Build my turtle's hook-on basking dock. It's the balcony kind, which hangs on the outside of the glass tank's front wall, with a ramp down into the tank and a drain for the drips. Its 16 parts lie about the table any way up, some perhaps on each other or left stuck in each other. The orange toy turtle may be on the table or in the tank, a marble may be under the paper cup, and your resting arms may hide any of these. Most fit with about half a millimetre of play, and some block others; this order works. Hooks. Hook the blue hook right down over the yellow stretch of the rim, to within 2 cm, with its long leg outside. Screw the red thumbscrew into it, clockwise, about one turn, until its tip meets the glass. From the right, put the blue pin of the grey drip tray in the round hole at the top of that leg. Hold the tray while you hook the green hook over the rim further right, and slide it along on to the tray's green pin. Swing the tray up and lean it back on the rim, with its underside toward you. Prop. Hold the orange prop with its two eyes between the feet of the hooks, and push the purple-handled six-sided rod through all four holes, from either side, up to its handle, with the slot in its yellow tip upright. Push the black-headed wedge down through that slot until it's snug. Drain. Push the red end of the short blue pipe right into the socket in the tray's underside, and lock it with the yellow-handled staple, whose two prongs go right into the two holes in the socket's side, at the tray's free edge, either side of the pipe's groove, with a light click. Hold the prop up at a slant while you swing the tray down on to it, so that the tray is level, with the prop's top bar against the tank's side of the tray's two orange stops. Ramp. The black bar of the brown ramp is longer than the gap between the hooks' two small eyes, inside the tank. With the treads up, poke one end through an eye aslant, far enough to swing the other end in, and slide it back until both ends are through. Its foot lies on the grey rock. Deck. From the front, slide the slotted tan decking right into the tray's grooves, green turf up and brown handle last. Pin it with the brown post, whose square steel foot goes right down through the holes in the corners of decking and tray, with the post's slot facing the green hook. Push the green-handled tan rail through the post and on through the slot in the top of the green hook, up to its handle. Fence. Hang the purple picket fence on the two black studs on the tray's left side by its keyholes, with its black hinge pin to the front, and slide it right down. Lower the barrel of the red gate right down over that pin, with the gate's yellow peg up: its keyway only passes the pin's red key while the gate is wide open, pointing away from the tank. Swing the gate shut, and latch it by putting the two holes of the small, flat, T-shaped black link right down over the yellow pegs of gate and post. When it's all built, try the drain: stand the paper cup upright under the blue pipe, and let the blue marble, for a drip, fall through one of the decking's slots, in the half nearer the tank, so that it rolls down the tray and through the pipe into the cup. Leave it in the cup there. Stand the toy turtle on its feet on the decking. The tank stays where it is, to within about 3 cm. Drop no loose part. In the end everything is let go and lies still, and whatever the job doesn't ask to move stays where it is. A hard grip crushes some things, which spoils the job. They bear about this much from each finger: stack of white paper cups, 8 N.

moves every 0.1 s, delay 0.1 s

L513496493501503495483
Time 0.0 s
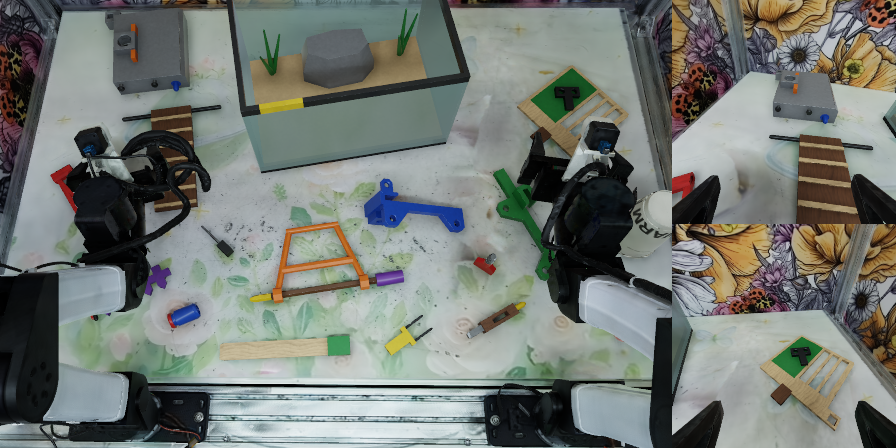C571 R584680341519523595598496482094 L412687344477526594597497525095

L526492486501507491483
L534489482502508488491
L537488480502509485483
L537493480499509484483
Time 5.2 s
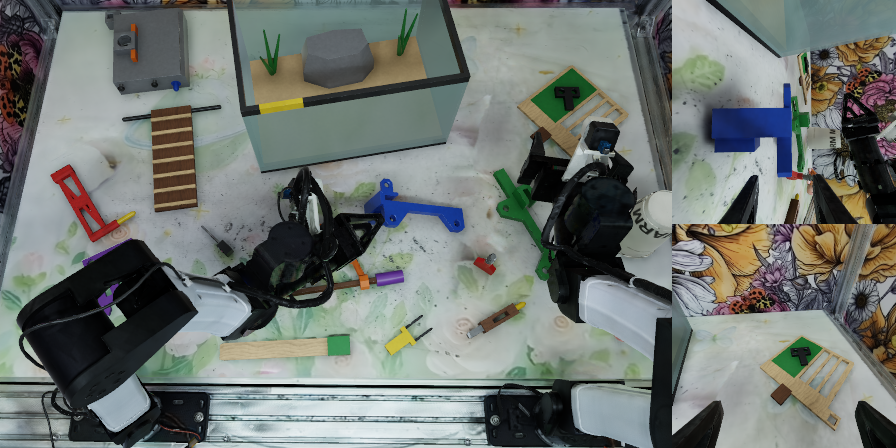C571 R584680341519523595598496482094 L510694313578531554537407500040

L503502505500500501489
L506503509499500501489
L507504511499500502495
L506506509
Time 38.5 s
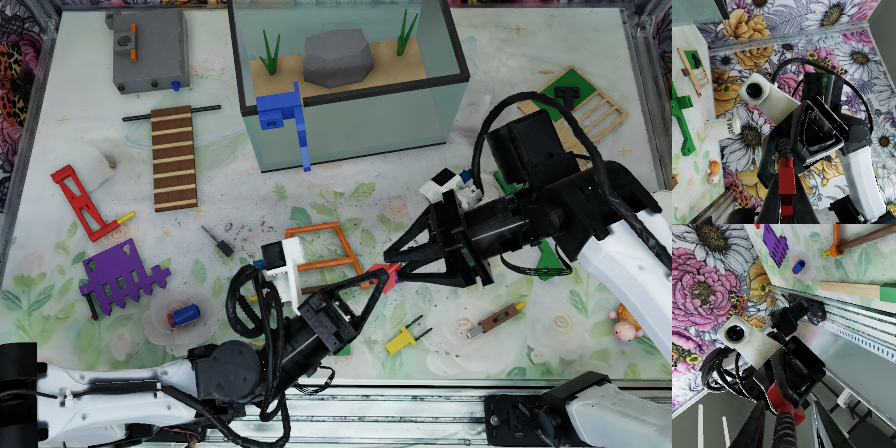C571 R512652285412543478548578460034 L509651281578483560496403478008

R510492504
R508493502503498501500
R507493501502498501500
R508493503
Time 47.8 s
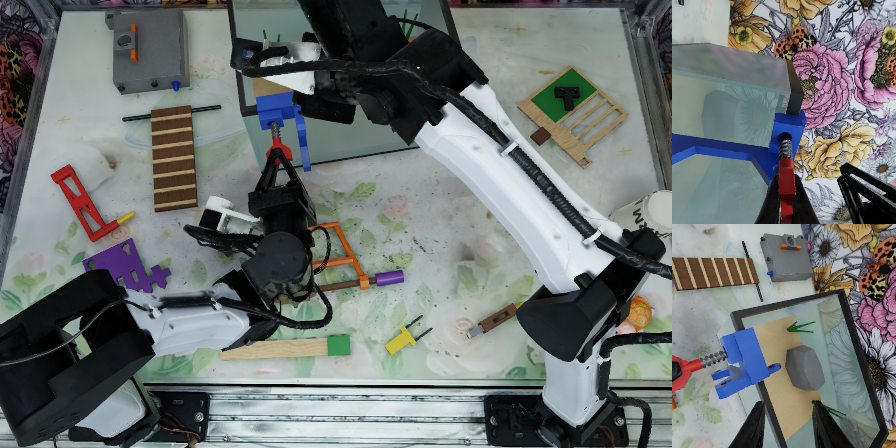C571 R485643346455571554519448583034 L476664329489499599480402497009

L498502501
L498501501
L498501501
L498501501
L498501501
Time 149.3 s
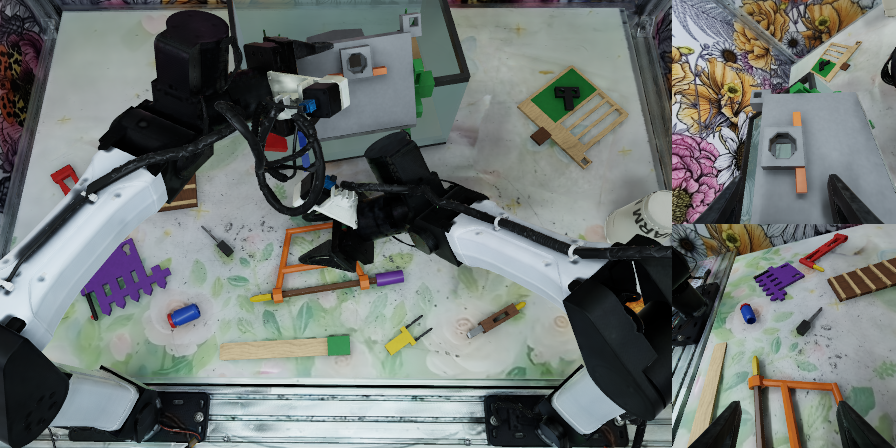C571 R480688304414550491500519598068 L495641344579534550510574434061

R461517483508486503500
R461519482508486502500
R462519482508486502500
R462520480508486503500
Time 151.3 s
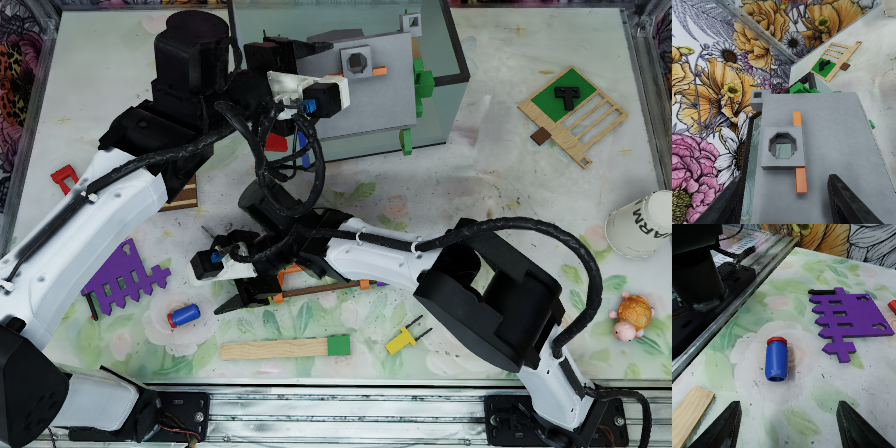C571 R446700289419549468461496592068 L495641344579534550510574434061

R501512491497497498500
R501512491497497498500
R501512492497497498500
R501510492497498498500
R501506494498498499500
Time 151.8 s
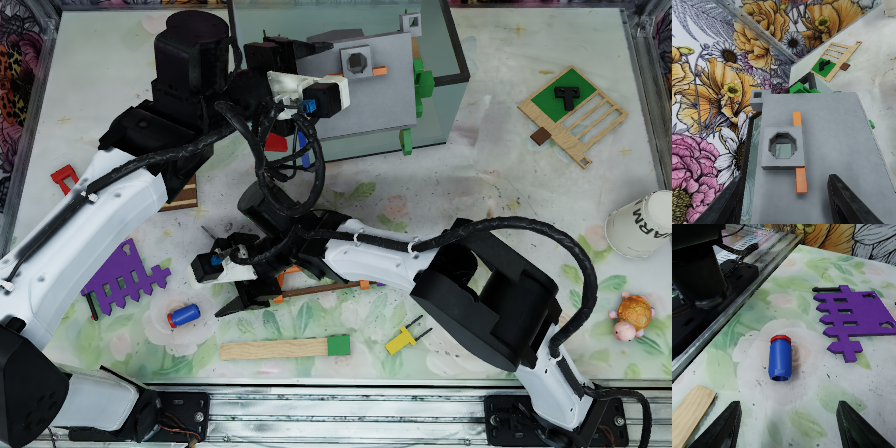C571 R446703288420550466460498591068 L495641344579534550510574434061

R500501497
hold
hold
hold
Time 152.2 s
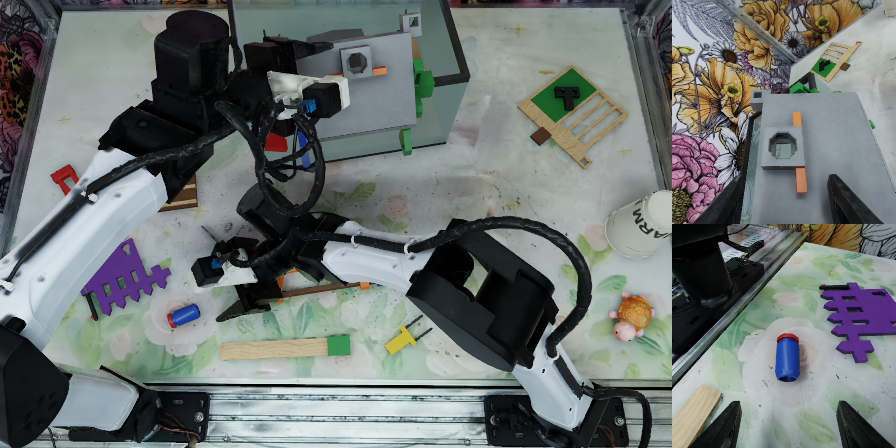C571 R446703287421550465459499591068 L495641344579534550510574434061

hold
R492506497500501500484
R486510494500501500484
R482513492500501500491
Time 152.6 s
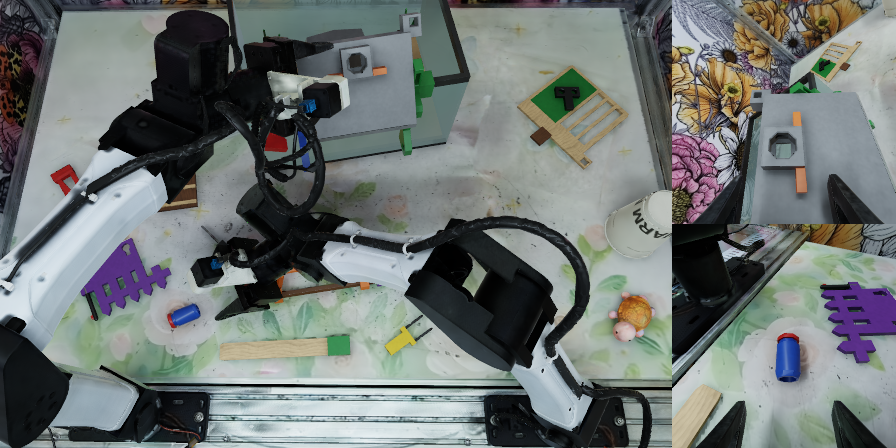C571 R445704286421550464458499591053 L495641344579534550510574434061

R486508495
R487504500501503501500
R487501504501504501500
R486502504502504501500
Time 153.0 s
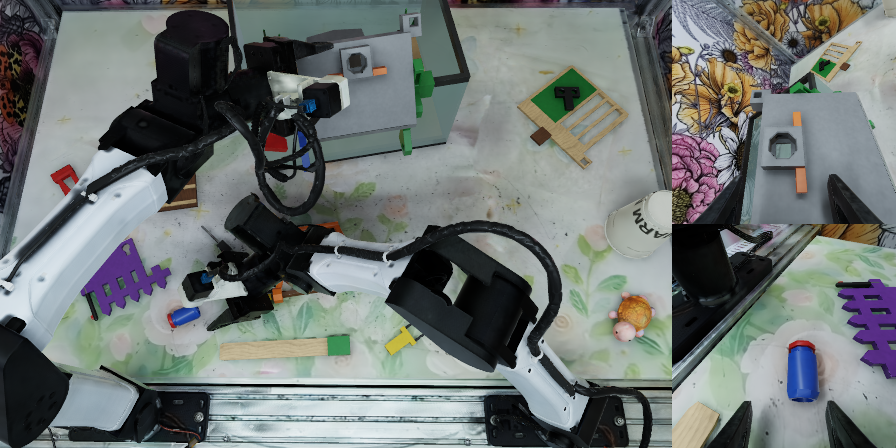C571 R442708283422549462456500590053 L495641344579534550510574434061

R488504502502504501500
R491503502501504500500
R491503503501504500500
R490502504501504500500
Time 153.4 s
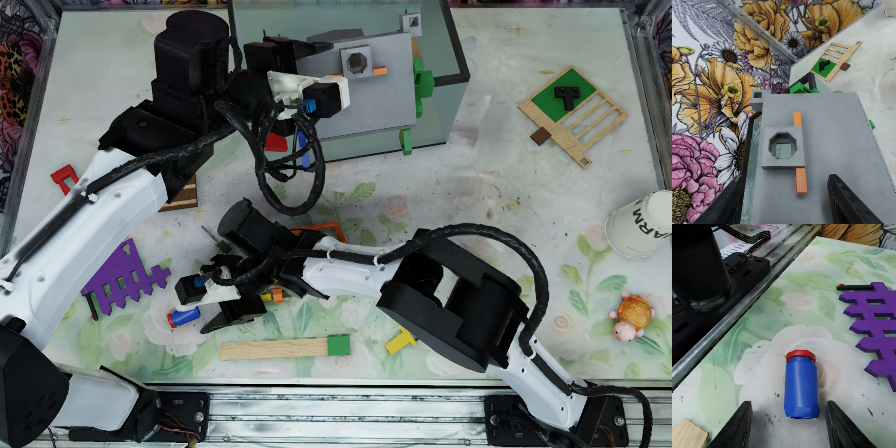C571 R439709282422549462456500590053 L495641344579534550510574434061

R489502503502504501500
R491502503501504501500
R493501504501504500500
R495500506501504500500
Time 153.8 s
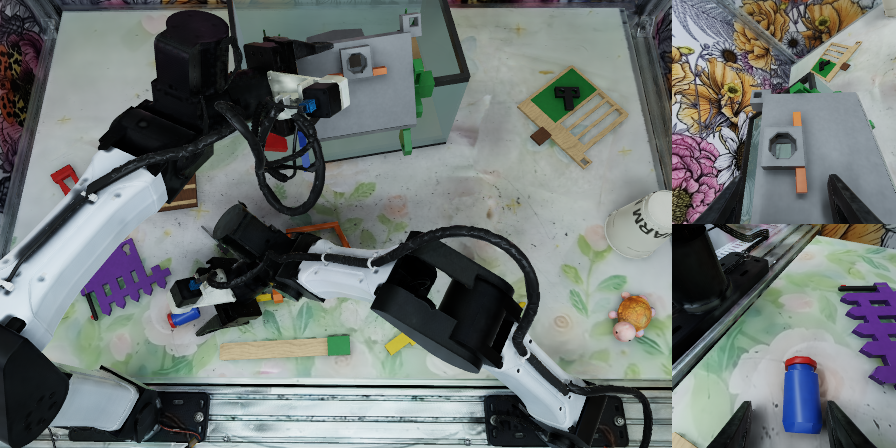C571 R438710281422549462456500590053 L495641344579534550510574434061

R495498507502504501500
R496499506502504500500
R497499506501504500500
R497499505501503500500
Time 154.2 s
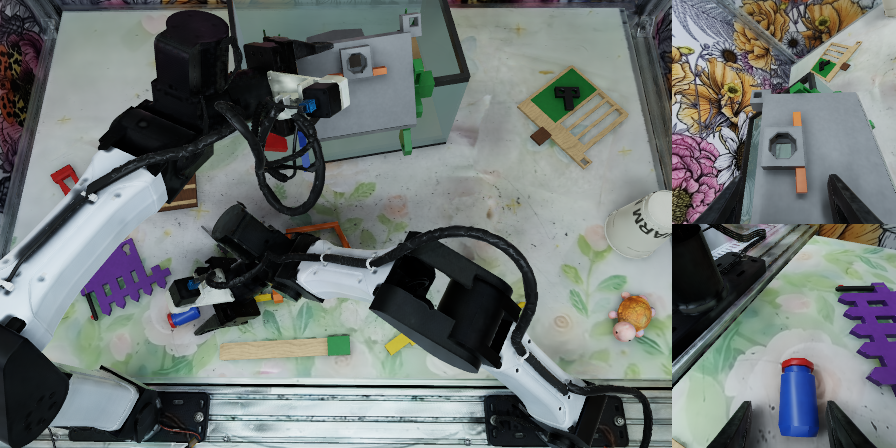C571 R437710282421550463458500591053 L495641344579534550510574434061

R498499503
R499499502
hold
hold
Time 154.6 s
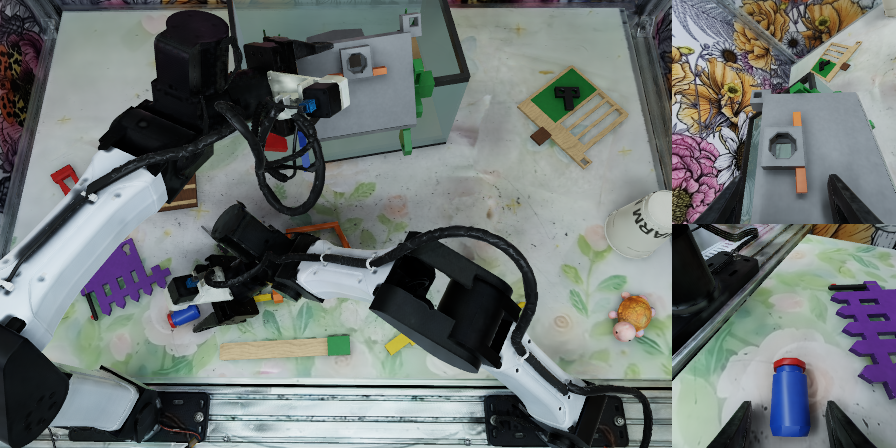C571 R436710283421550465459499591053 L495641344579534550510574434061

hold
hold
R500499499500500500460
R500499499500500500460
R500499499500500500466
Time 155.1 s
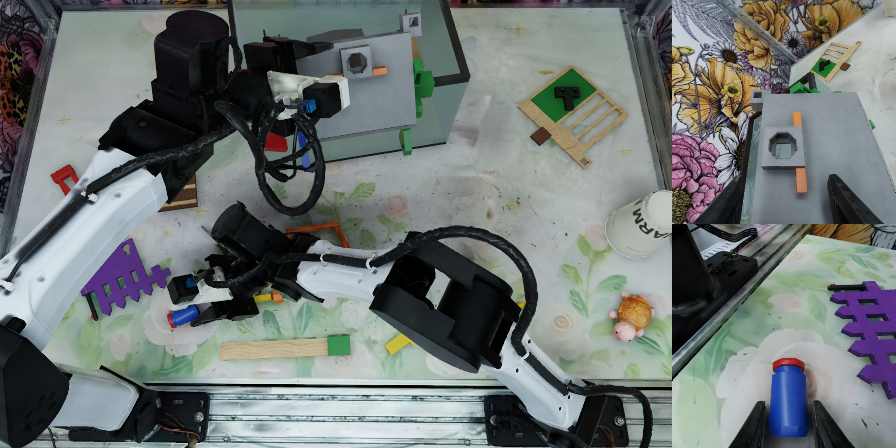C571 R436710283420550465459499591023 L495641344579534550510574434061

R500499499500500500478
R500499499500500500478
R500499499500500500478
R500490500
R501481500
R501465500
R501450500
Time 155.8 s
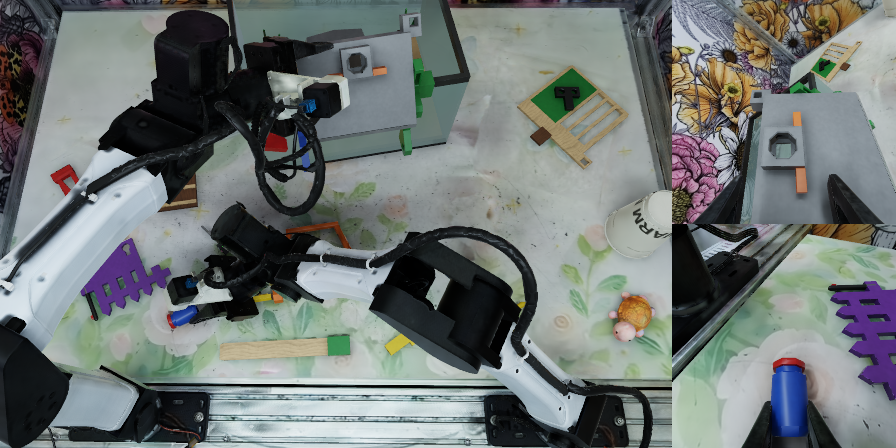C571 R437710282421551465459500591023 L495641344579534550510574434061

R500452500
R499461501
R501479500
R503491499
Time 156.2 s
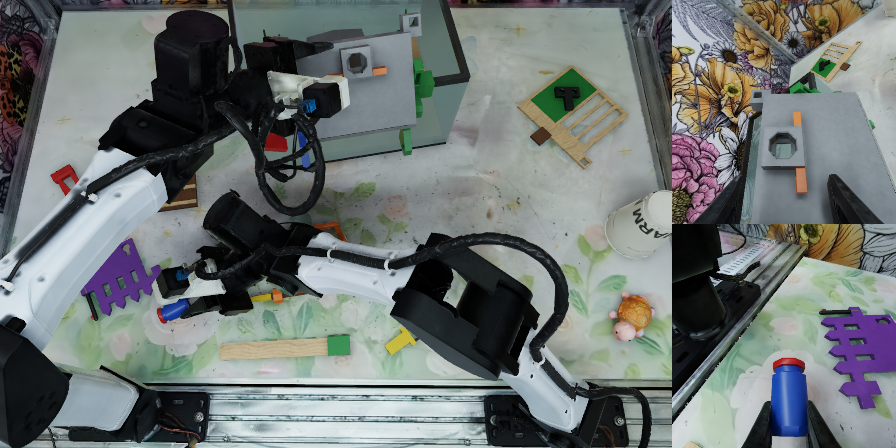C571 R436699283420549466460498591023 L495641344579534550510574434061

R502492499
R502491499
R501490500
R500489500
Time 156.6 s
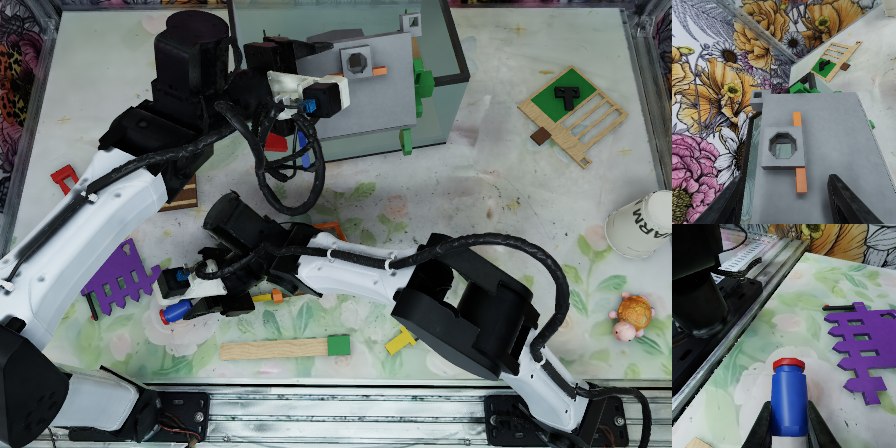C571 R437700282421551465460500591023 L495641344579534550510574434061

R499490500
R499494501
hold
hold
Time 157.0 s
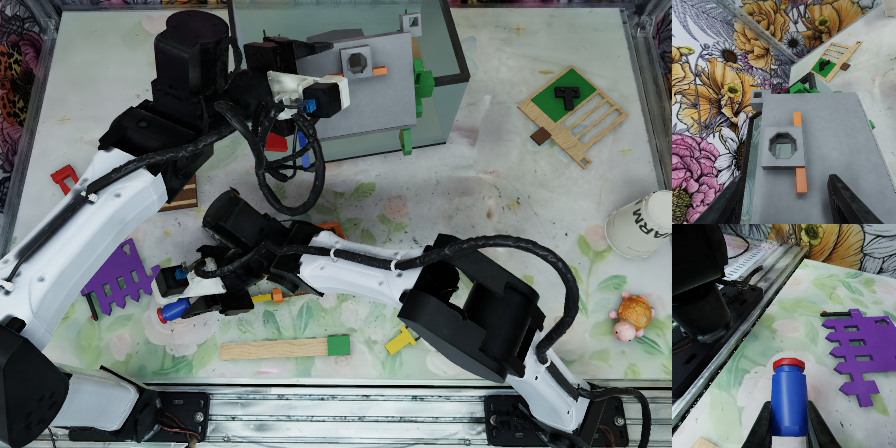C571 R437697282421550465460499591023 L495641344579534550510574434061

hold
R504495500497504498490 L488493496
R509488500494508496490 L475486492
R512485500492511495490 L468482489
R516484500490513493490 L466481484
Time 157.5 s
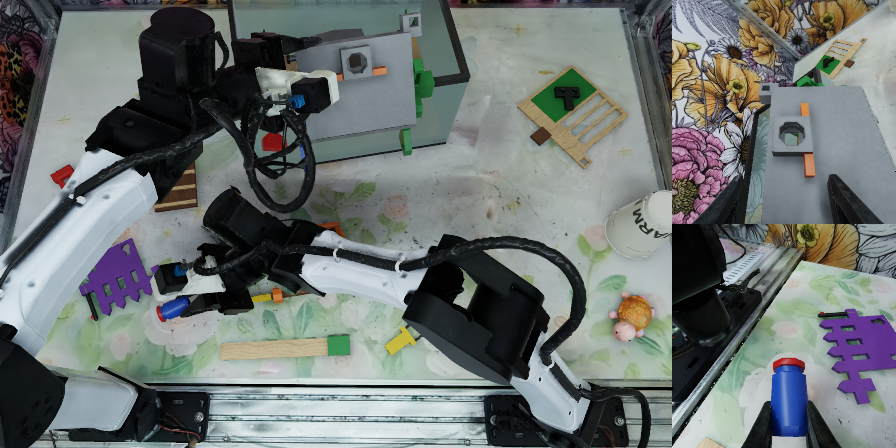C571 R438693283419550468464502593023 L488636345578532554514575435061

R517488500488514492490 L468485481498504501500
R517494500488514491490 L471488482497505502500
R520494500486516490490 L483493485497505502500
R522491500484519489490 L496495488498506501500
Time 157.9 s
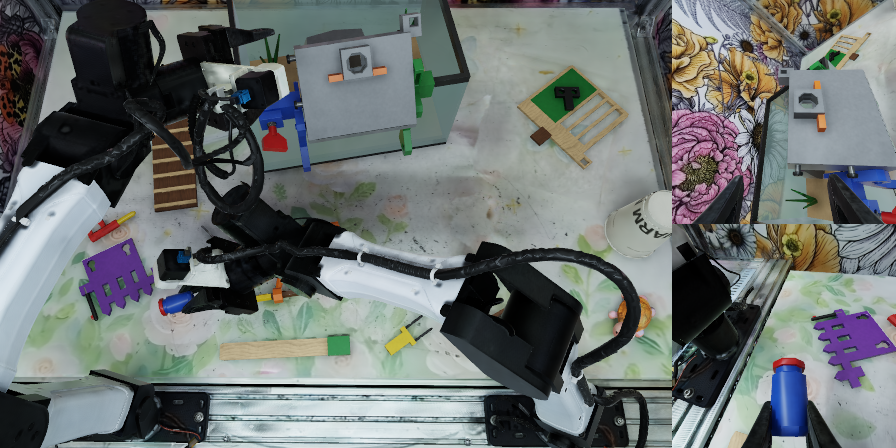C571 R442686282418550473477513596023 L476631342577533555514575435061

R524487500483521489490 L504499490498506501500
R523484501482522490490 L504499493499504500500
R523485501482522491490 L503497495500504500500
R523489501481523491490 L503496496500503500500
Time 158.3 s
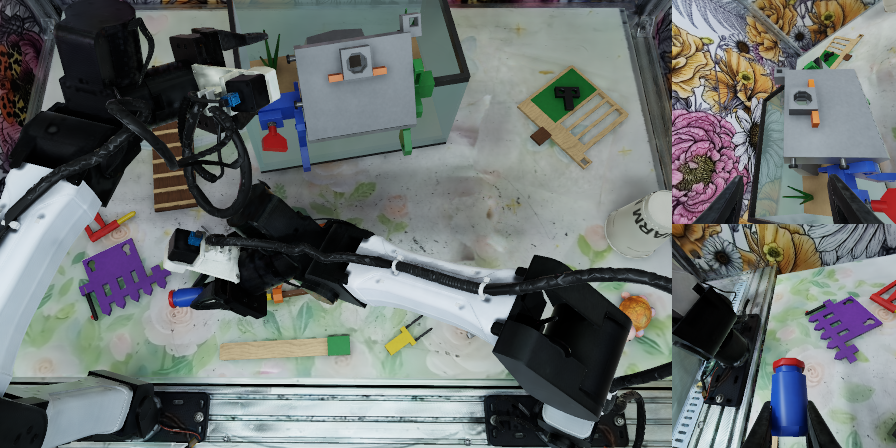C571 R448677282416552482497528596023 L476632341578534552512574434061

R524491500481523491490 L503496496
R524491500481523491490 L502497498
R524490501481523492490
R524490502481524493490
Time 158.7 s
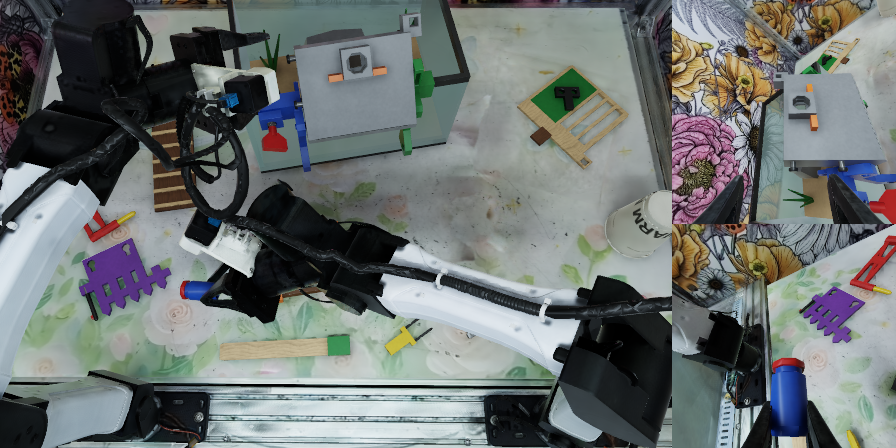C571 R454668282416553491518544588023 L477631340579534551511574434061

R524491502481524493490
R523491502481524493490
R523491503481524494490
R523492503481524495490
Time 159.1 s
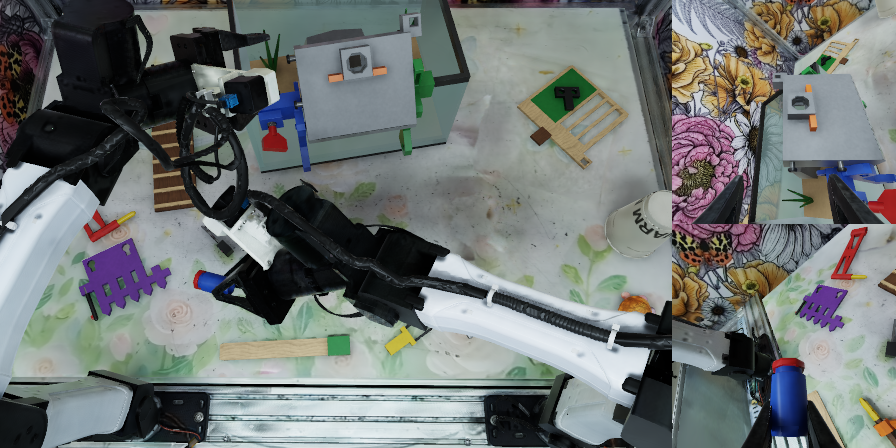C571 R461660281416554499536557574023 L477631340579534551511574434061

R523492505481524496490
R523493508481524497490
R523495514481524497490
R523497519482525497490
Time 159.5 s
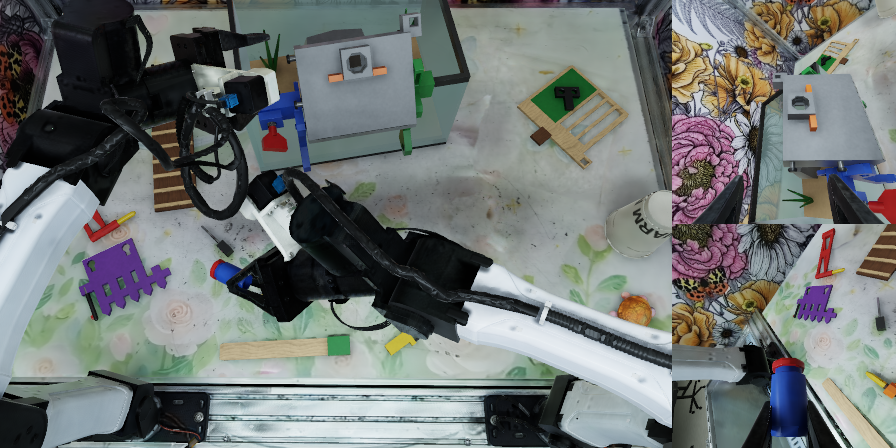C571 R467652282416554508549568554023 L477631340579534551511574434061

R522497527482525498490
R522494535483525499490
R521491539484525501490
R520488539484524502490
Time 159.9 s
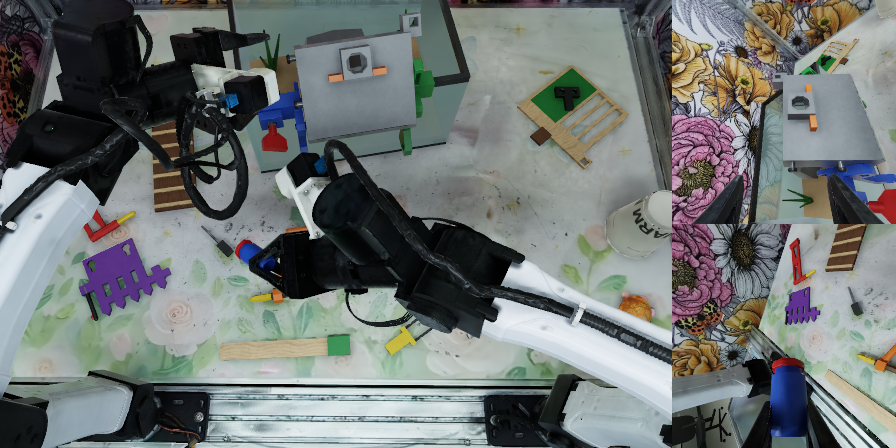C571 R474650289420557517560575528023 L477631340579534551511574434061

R520488538485524502490
R521488538485524502490
R521490537485523503490
R521493537484523503490
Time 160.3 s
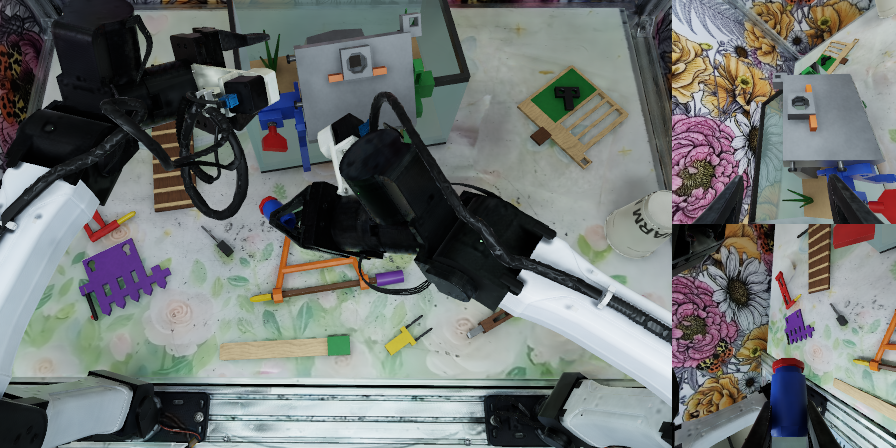C571 R481644300422557527559580502023 L477631340579534551511574434061

R520495537484523503490
R519494538484523503490
R518496539484523503490
R518501540484524503490
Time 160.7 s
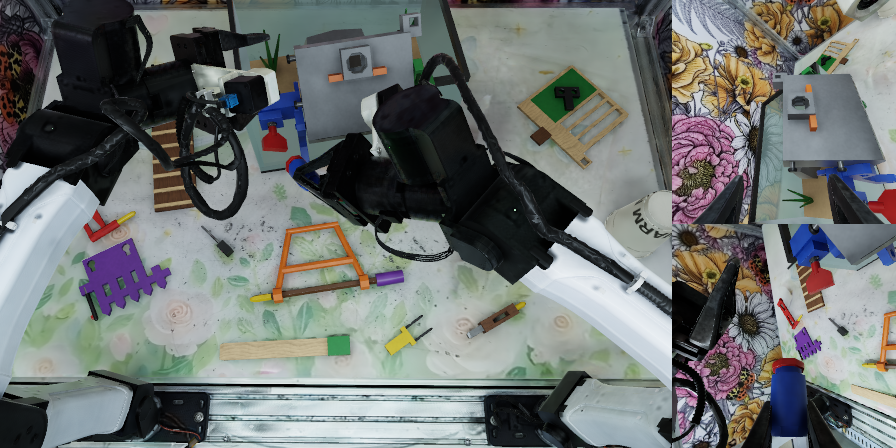C571 R488637310425556536552583479023 L477631340579534551511574434061

R519504540483524503490
R519503540483524504490
R519501541484523504490
R519500540484523505490
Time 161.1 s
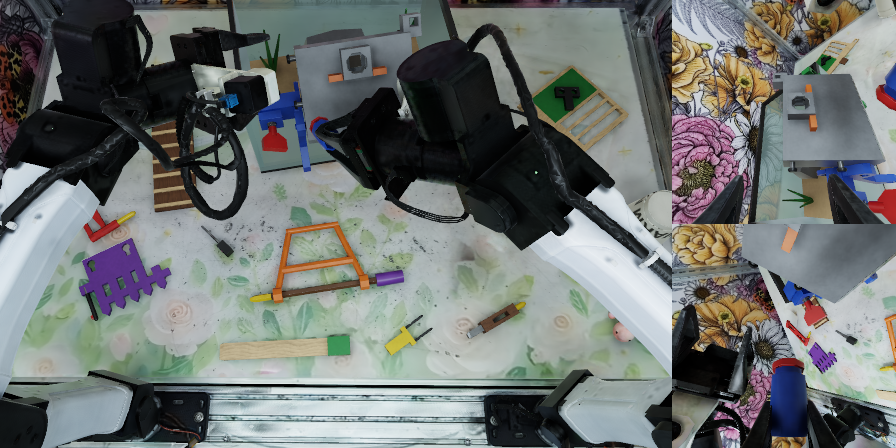C571 R494633320430557544538581456023 L477631340579534551511574434061

R520501540484523505490
R519503537485522505490
R514508529488518503490
R510513527490515502490
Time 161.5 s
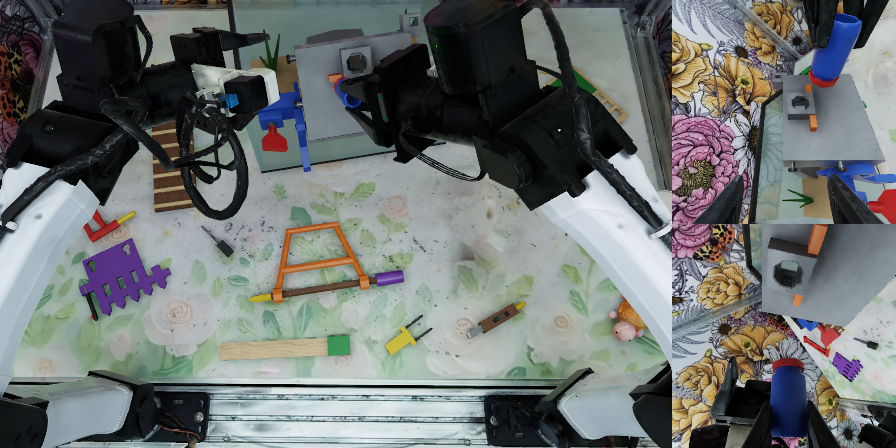C571 R500628330435557551521578441023 L477631340579534551511574434061

R508516526491512501490
R507515528492511500490
R506515523495508499490
R502516519496506498490
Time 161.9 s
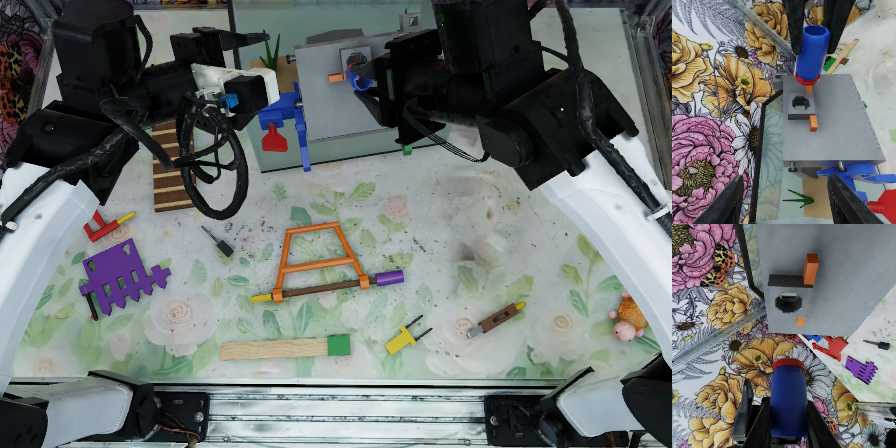C571 R502629334438558553513574434023 L477631340579534551511574434061

R501518517497504498490
R500519519498504498490
R500520520499503498490
R499519520499503498490
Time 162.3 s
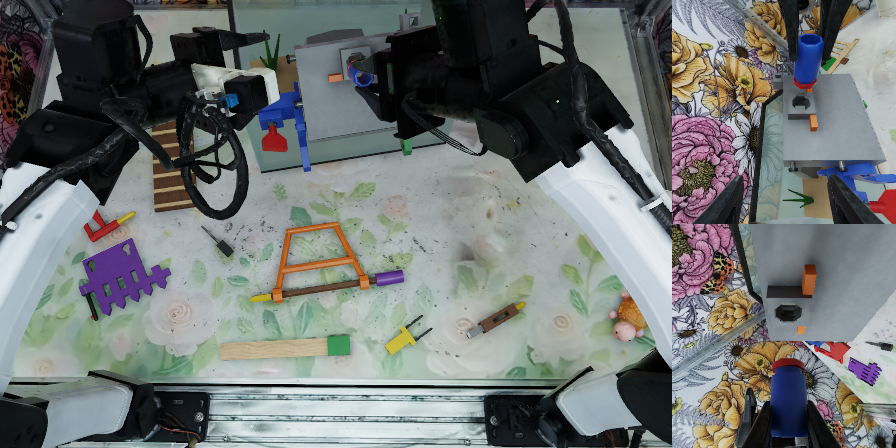C571 R502630336439559553512573432023 L477631340579534551511574434061

R499520520499503498490
R499520518499502498490
R499518516
R499516514
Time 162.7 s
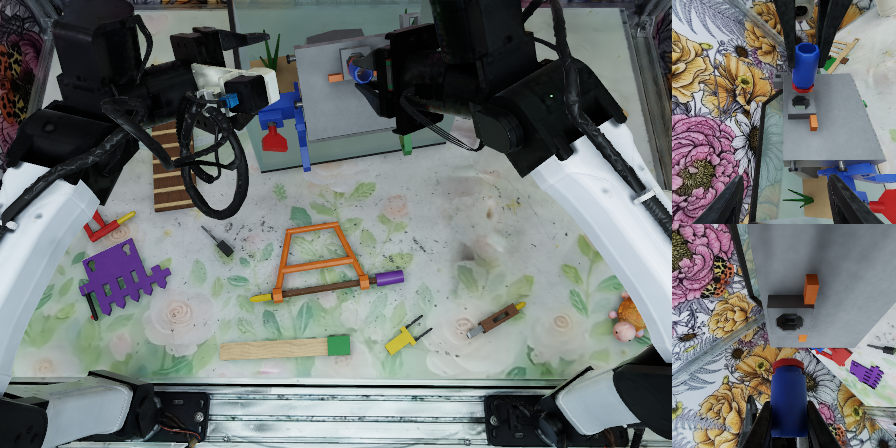C571 R502631338439559554511573432023 L477631340579534551511574434061

R498516513
R499517513
R499516511499501497490
R500511507
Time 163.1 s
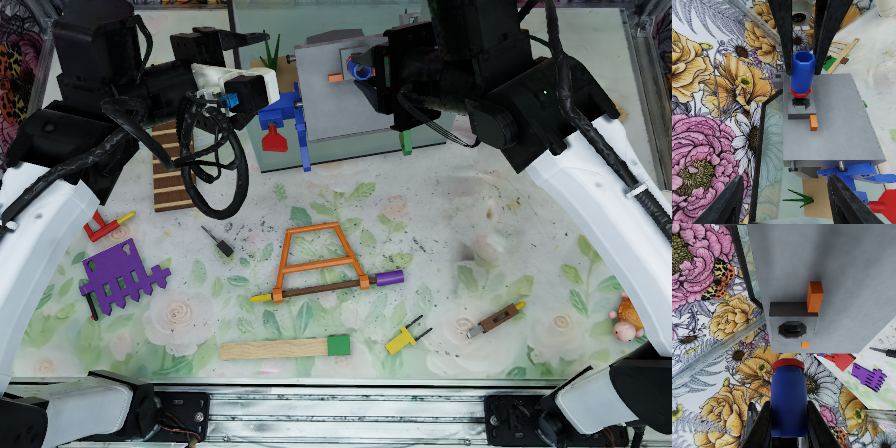C571 R502634340440560553511572431023 L477631340579534551511574434061

R500504503
hold
hold
hold
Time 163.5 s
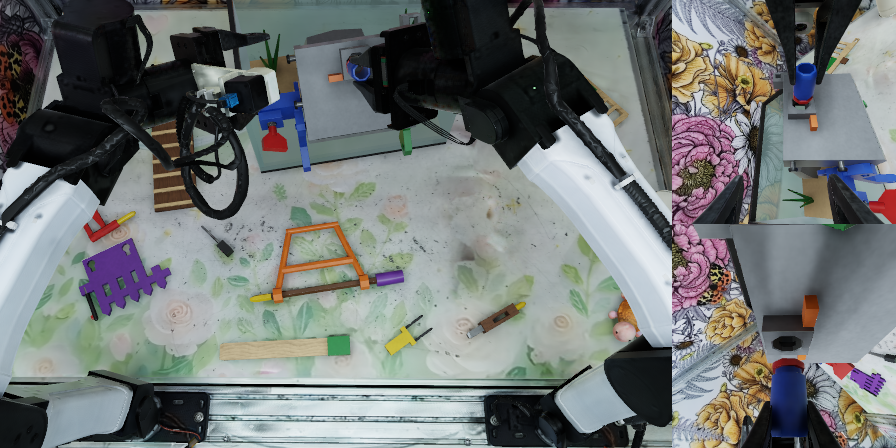C571 R502636341441560554511572431023 L477631340579534551511574434061

hold
hold
hold
R500501501
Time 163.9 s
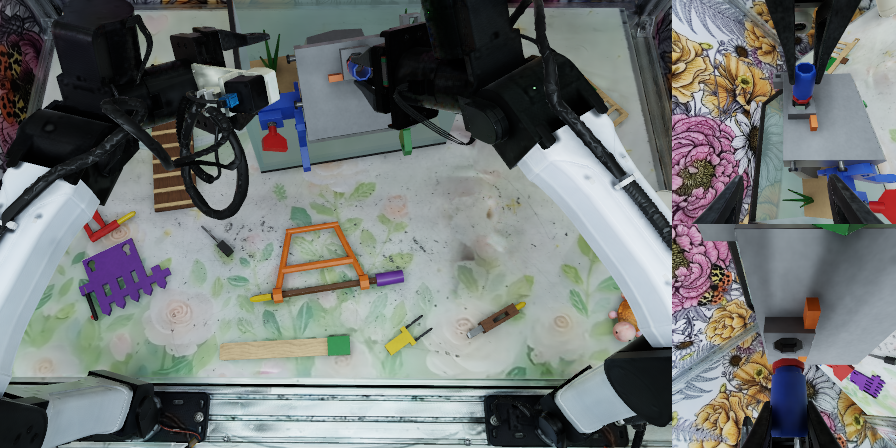C571 R502636341442561554512572432023 L477631340579534551511574434061

R500503502500501500490
R500504504
R500506506500502499490
R500505507
R500506508500502499490
R499507507
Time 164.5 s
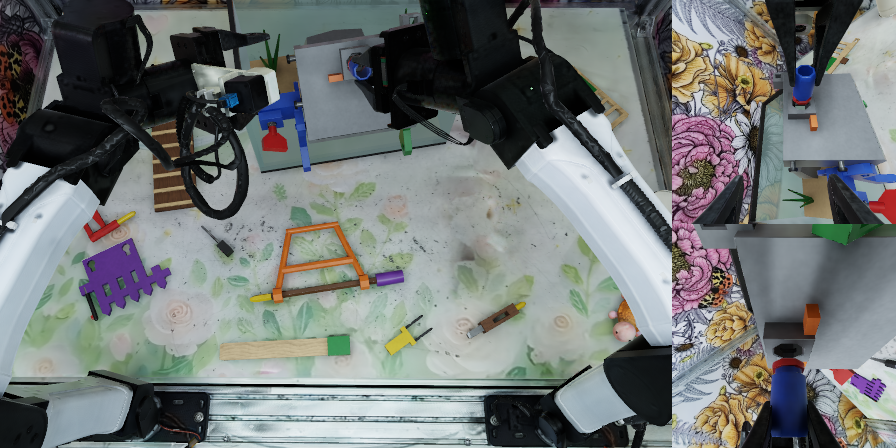C571 R502637342443561555512572432023 L477631340579534551511574434061

R499505506
R499504505
R499505505
R499504504
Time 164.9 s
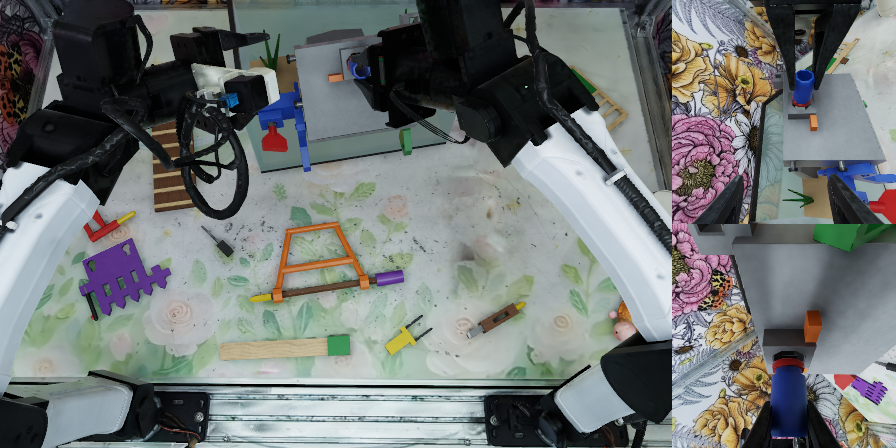C571 R502638343443561555512573432023 L477631340579534551511574434061

R500504504
R500504503
R500504503
R500504503
R500503503
R500503502
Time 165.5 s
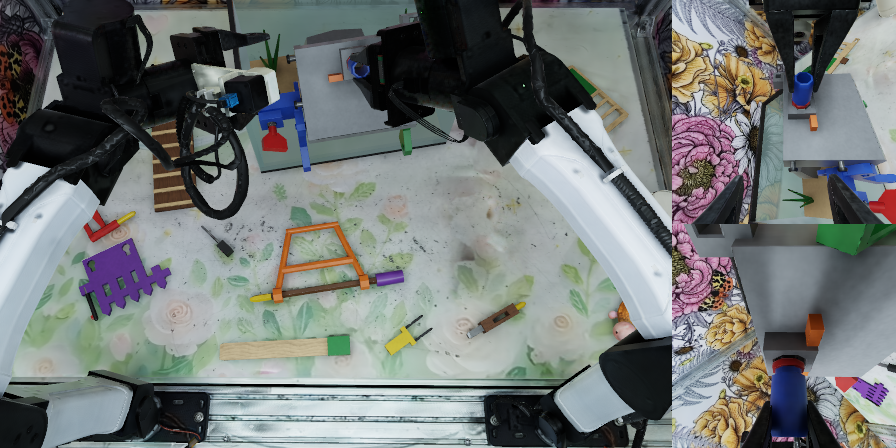C571 R502638344443561555512572432023 L477631340579534551511574434061

R500501500
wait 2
R500500500
R500500501499501500490
R500502502
R500503503
R500503504
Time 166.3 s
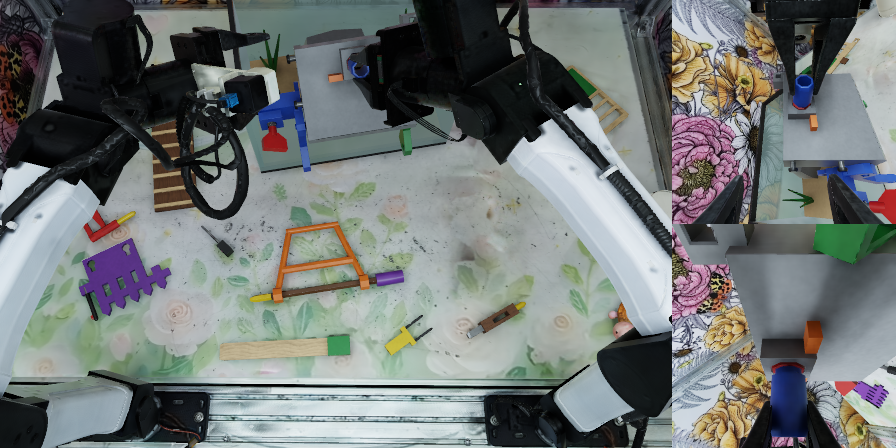C571 R502639345444561555512572432023 L477631340579534551511574434061

R500503504
R500503504
R500503504
R500503504
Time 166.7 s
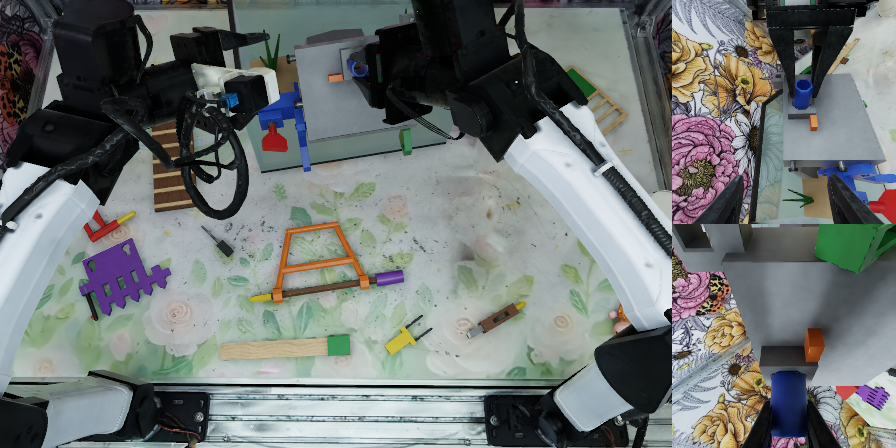C571 R502640346444562556511572432023 L477631340579534551511574434061

R499504504
R500503503
R500502502
hold
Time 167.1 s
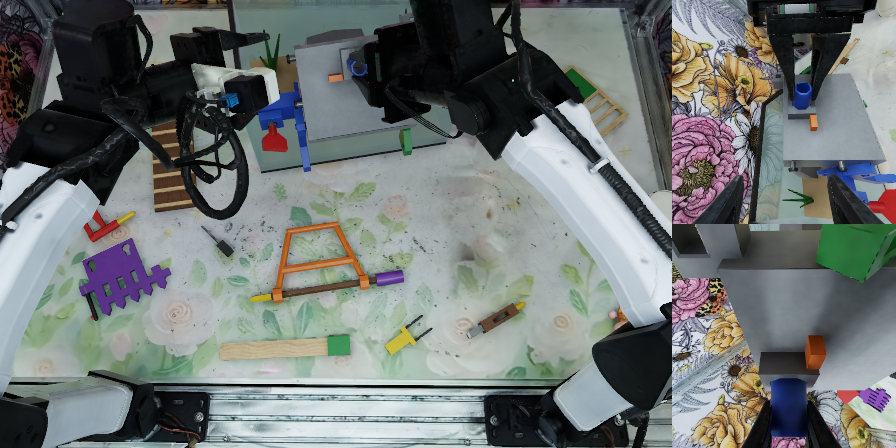C571 R502641347444562555511572431023 L477631340579534551511574434061

hold
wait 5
R500501501500501500524
R500501501500501500524
R500501501500501500521
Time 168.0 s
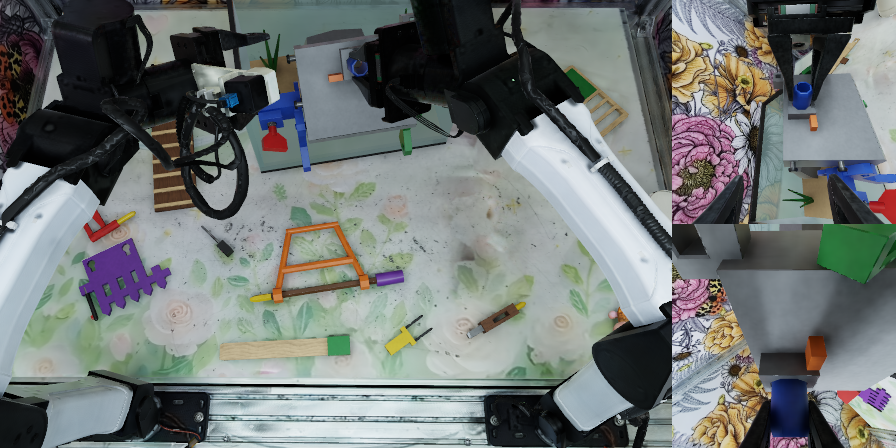C571 R502641347444562555511572431046 L477631340579534551511574434061

hold
R500497499
R500497498
R504494494
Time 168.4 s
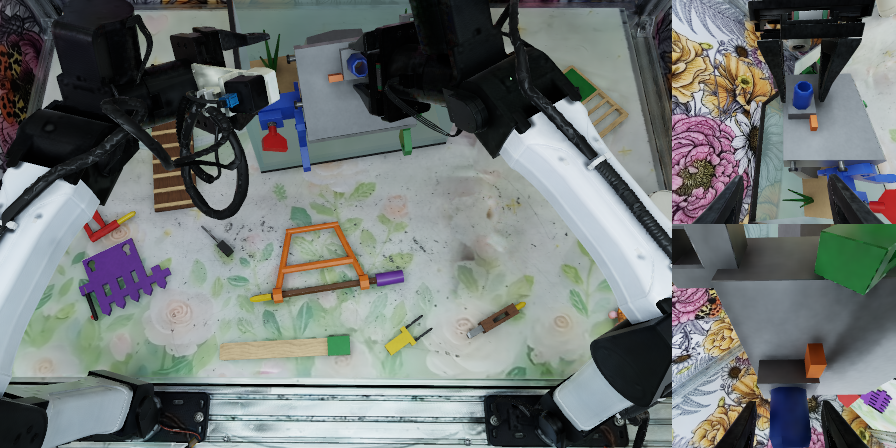C571 R502642347445562556511571431046 L477631340579534551511574434061

R507490491
R515481483
R522471477
R520473478
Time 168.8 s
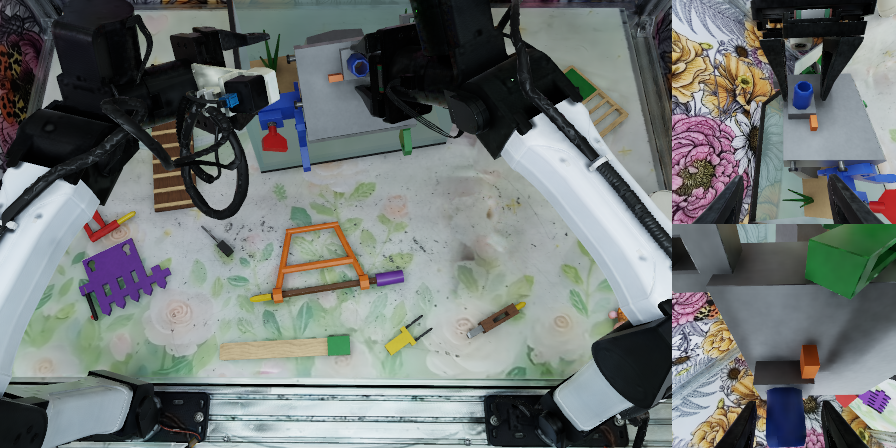C571 R504640346445562556510571431046 L477631340579534551511574434061

R513480483
R505492488
R502499491499497499500
R501498492499497499500
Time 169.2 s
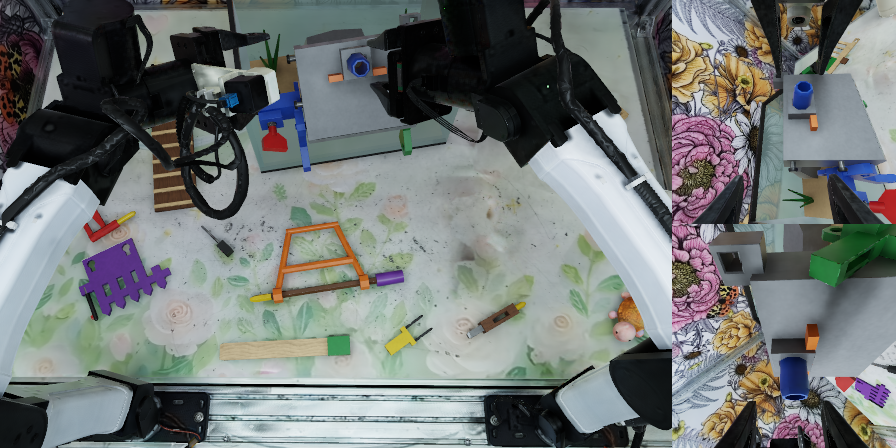C571 R507636343445561557509572432046 L477631340579534551511574434061

R501497492
R501496493
R501495495
R500493497
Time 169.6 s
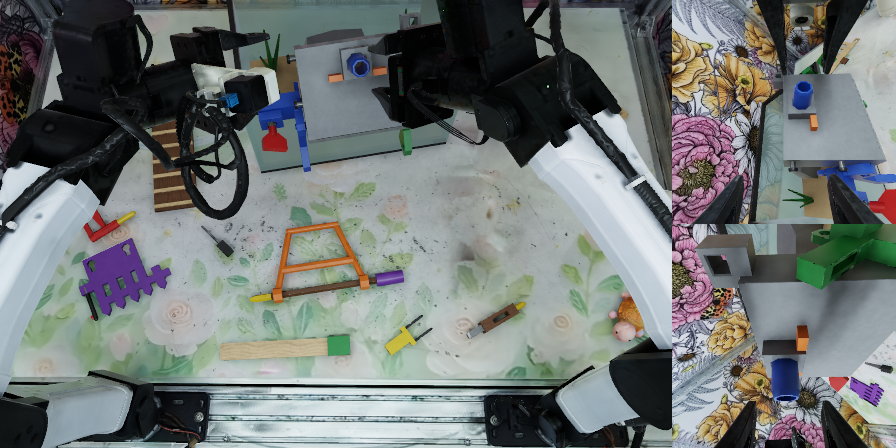C571 R508637342446563555511571430046 L477631340579534551511574434061

R500492498
R500493499
R500495500
R500496501
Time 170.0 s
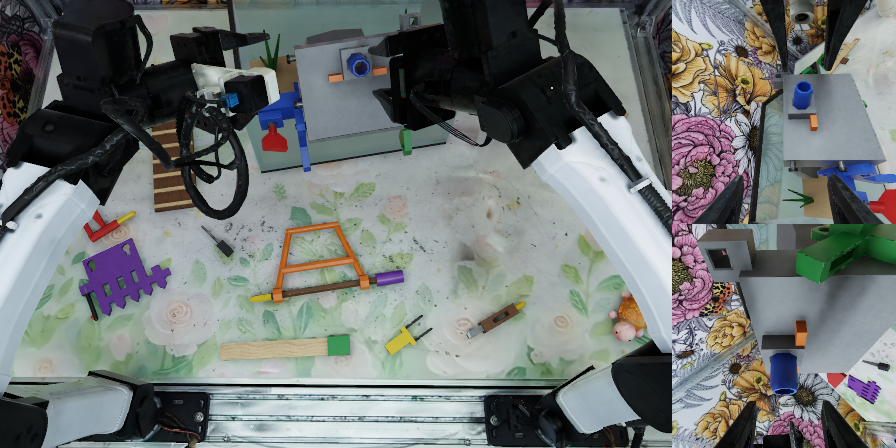C571 R508636341445563555511571431046 L477631340579534551511574434061

R500497501
R500498501
hold
hold
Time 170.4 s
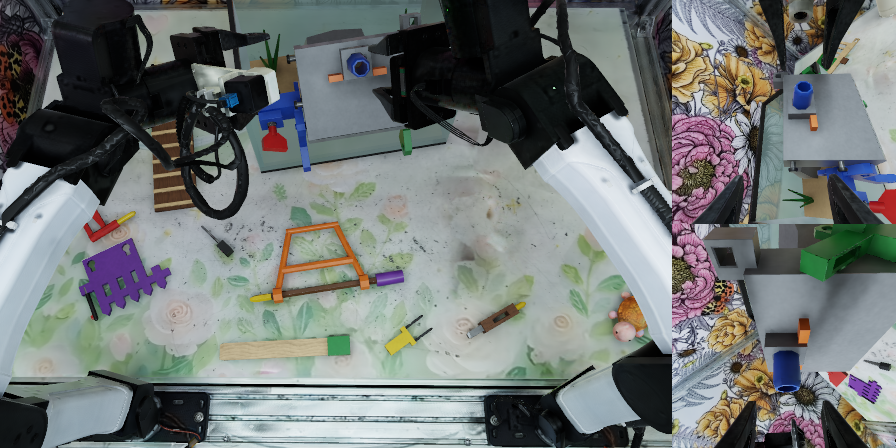C571 R508636341445562556511572431046 L477631340579534551511574434061

hold
R501505495503495496500
R502510489505489491500
R502517484507484487508
R503524482507481484508
R502529480507480483508
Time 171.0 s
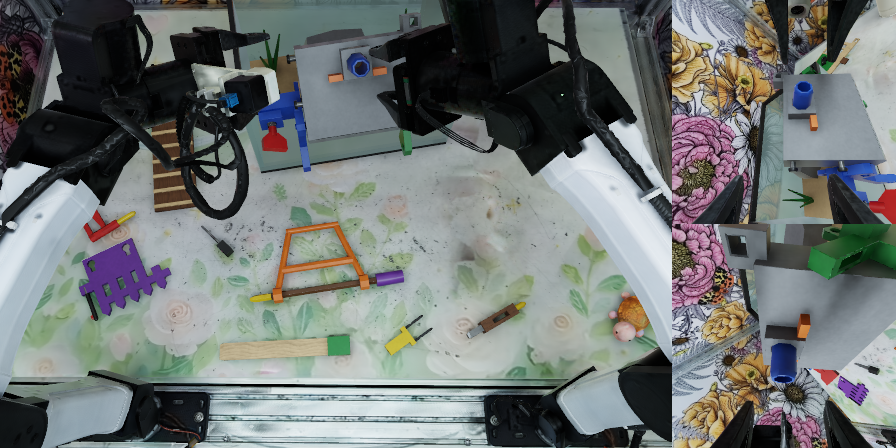C571 R509636338444562554525575439054 L477631340579534551511574434061

R502530479507479482500
R502530478507478482506
R503528479507477482505
R502528478507477483500
